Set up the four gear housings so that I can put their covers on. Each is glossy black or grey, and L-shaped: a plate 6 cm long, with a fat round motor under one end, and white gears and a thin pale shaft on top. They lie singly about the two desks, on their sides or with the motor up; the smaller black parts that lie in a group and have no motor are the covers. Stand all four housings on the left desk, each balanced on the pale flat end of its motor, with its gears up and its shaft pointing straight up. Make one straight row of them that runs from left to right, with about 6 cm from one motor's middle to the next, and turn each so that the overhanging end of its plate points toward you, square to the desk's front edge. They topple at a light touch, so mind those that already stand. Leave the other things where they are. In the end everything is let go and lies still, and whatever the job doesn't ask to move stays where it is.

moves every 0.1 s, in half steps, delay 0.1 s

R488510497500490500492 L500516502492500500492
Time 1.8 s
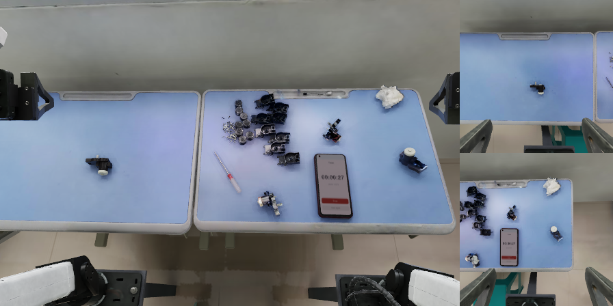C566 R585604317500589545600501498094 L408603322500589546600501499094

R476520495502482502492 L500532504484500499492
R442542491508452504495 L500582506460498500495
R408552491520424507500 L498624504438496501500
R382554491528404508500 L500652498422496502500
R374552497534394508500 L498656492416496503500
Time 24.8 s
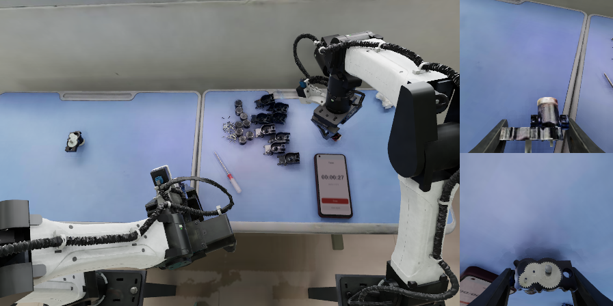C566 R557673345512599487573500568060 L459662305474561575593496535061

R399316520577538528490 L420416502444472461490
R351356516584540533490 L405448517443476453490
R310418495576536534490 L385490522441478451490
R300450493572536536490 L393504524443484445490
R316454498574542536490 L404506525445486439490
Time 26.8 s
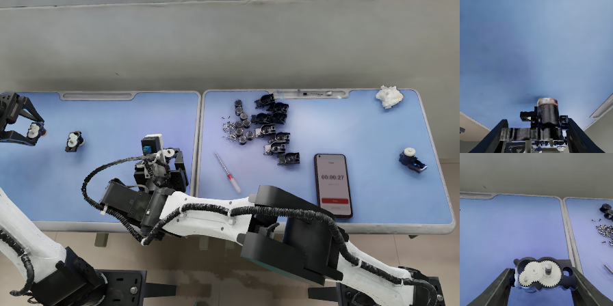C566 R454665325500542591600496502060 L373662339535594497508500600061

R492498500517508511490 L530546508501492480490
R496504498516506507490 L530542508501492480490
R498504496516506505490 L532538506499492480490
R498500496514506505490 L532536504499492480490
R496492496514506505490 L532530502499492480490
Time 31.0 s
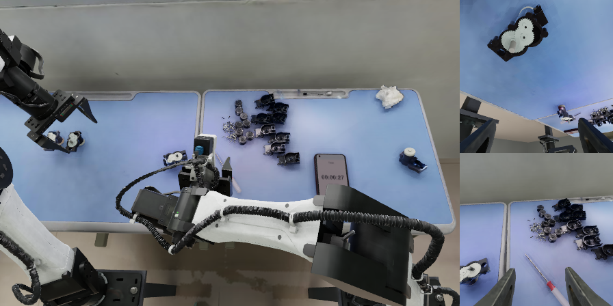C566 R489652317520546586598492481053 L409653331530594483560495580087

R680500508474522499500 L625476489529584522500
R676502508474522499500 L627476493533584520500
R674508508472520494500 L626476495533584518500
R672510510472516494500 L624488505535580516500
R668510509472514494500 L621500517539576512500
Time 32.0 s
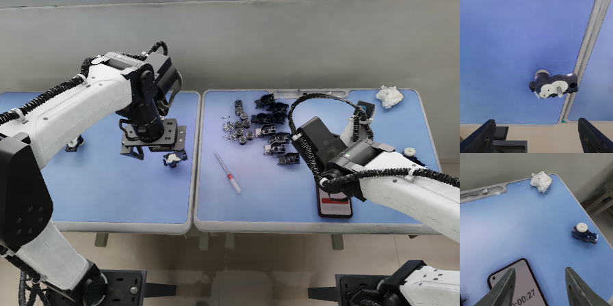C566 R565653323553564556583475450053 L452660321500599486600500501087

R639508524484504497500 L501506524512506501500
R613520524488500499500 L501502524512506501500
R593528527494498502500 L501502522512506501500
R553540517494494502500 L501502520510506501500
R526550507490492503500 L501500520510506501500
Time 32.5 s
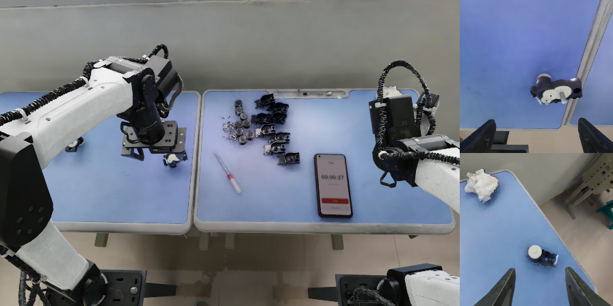C566 R594655324562567541574467441053 L452662322500599488600500501087

R504544504492490504500 L501500516508506500500
R498530504496490504500 L499500512506504500500
R496516508500492504500 L500500506
R498512508502494504500
R498512506502494506500
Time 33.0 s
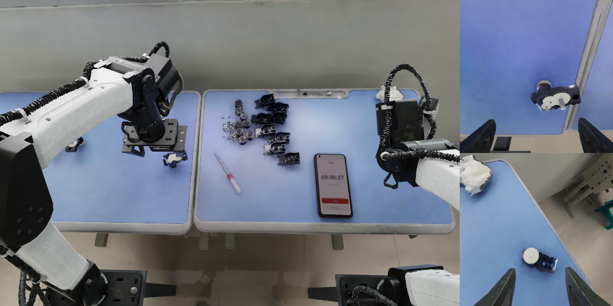C566 R596659324562568540575464444053 L452662324499600491600501498087

R498512506500496506500
R498510504
R498506504
R498504502
hold
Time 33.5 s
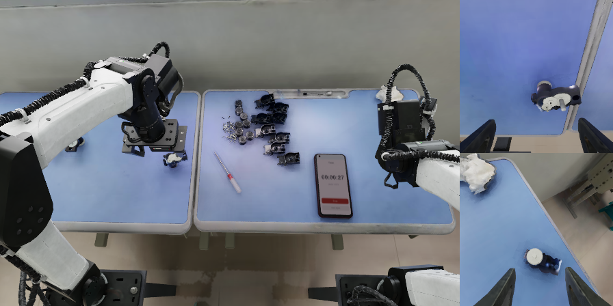C566 R596660325559569541577466446053 L452662324499600491600501498087

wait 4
L506498500500490498500
L512500503500482498500
L526502503500464498500
L538504506500448498500
L540504508500450498500
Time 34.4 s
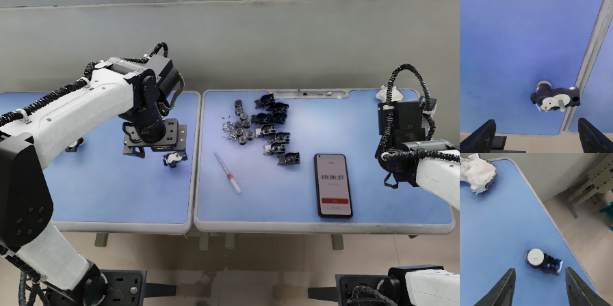C566 R596661325559570541577467446053 L453662324499600492600502506087

L535506512500456498500
L525506515500470496500
L521506513500480496500
L517504511500488496500
L517504511500492496500
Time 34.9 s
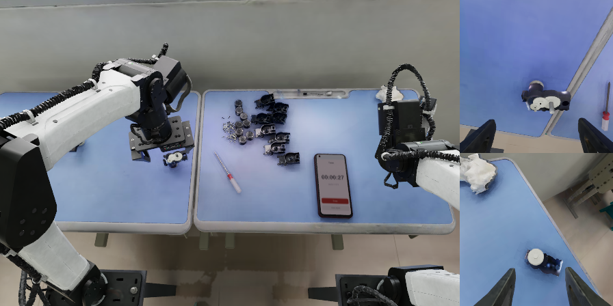C566 R596661325559570541577467446053 L456662324499600492597503526087

L518504509498494496500
L518504509498496496500
L514504509
L510502505
L504500502
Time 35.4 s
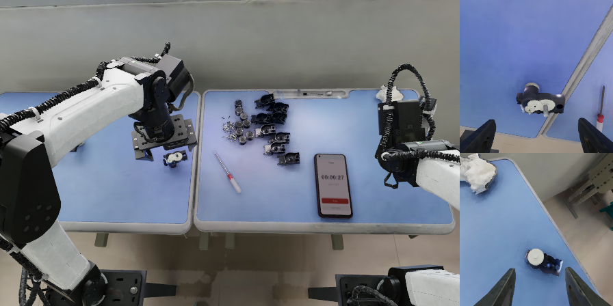C566 R596661325559570541577467446053 L457663325500600492596502527087

hold
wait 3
R504504500 L500508500
R508510502500502498500 L502514498
R513518511504504496500 L504530502502500498500
R517524523508504496500 L504542502
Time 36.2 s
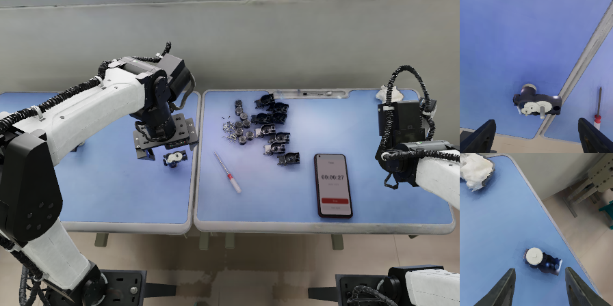C566 R597662324559570539577465446053 L458663326501600493596501528087

R516520531512502497500 L502550498
R516512535516500497500 L500552494
R512506533514498499500 L498542492
R510506529512498499500 L497536490
R507506526510498499500 L493528488
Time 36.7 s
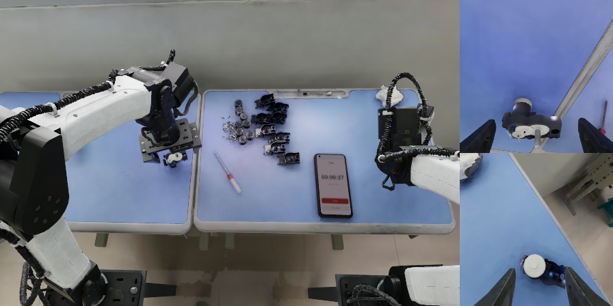C566 R600669326561570538575465444053 L459670326502600494596500528087

R503508520508496500500 L493524484496500502500
R501504518506496500500 L493518486
R501502516506498500500 L493514486
R499498516506498500500 L493512486496500504494
R497496516506498500500 L493512486496500504494
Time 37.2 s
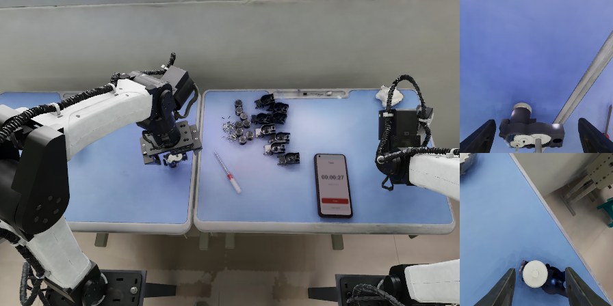C566 R601671326562569537575464444053 L459672326502600494596500528085

R497494516508498500493 L493512486496500504492
R497492516508498500493 L493512486496500502495
R497492516508498500490 L493510488496500502492
R497494516508498500494 L494506492498500502494
R497494514506498500490 L498502498500500500477
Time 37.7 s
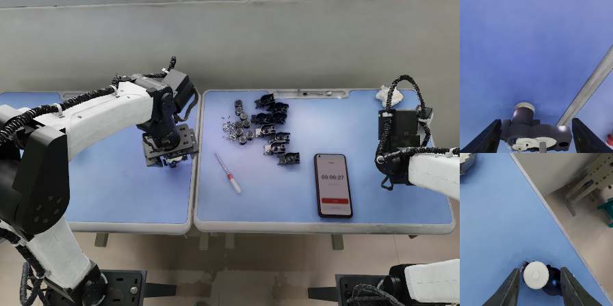C566 R601671327562569538575464444042 L458673325501600492596501528072

R497496510504498500493 L498502498500500500480
R498498506502498500476 L500500500500500500490
R498500504500498500480 L498500500500500500491
R498500502500498502489 L498500500500500500491
R498500502500498502492
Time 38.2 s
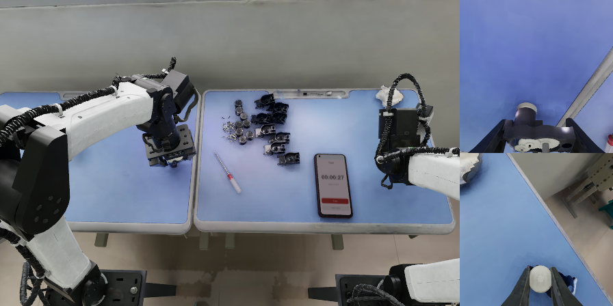C566 R601671328562568540575465443021 L458673324501600492596501528061

R498500502500498502493
R498500502500498502493
hold
hold
R500490500500500502479 L500490500
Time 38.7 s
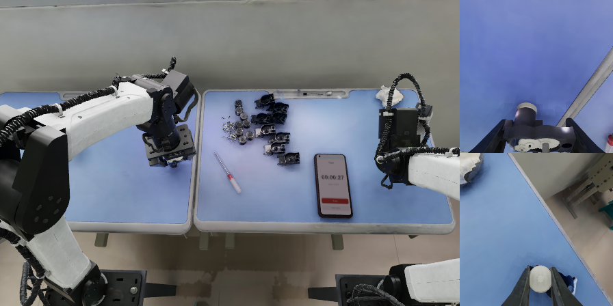C566 R601671328561568540575465444021 L458673324501600492596501528061

R500480500 L500480498
R497454484492502506490 L494448494498516502490
R496428470483504511490 L487418489494530504490
R460402456477514523490 L462402498496568502490
R425396442472524535490 L439398511500600500490
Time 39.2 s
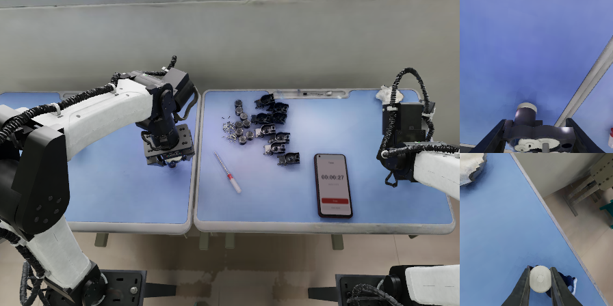C566 R600665327558572538577466446021 L458670324500599490598502520061

R379430451476526541490 L413418517502616498490
R344466457479524545490 L398434526506620500490
R332496461479524545490 L394448530508622502490
R334510467479526545490 L396454532510624503490
R333508471480528543490 L398454532510624503490
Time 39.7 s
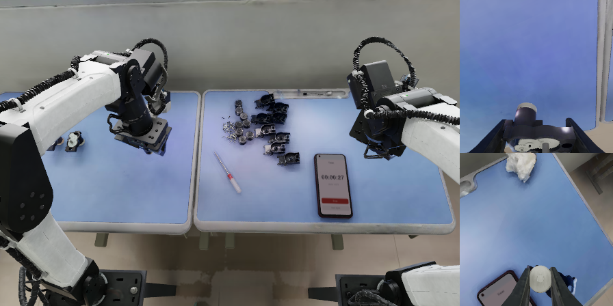C566 R572653329539587531581485443021 L443663328498599490592498460061

R331502477482528543490 L398456530508624502490
R329498478482526543490 L398458532510624503490
R331500477482526543490 L400458535510624503490
R331500475480524543490 L404460541514618503490
R329500475478522543490 L407462547516614503490
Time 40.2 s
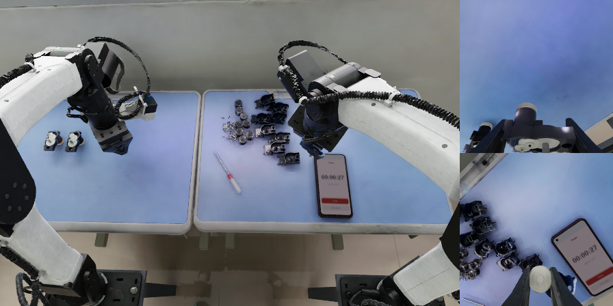C566 R533654331510597523577507437021 L421662332496600492541494409061

R327502476478522543490 L415474549520598505490
R327502476476520543490 L421486552520582505490
R327502476476520543490 L444504543518554507490
R325500478478518543490 L464520530512530507490
R323498480480518543490 L483532515506516504490
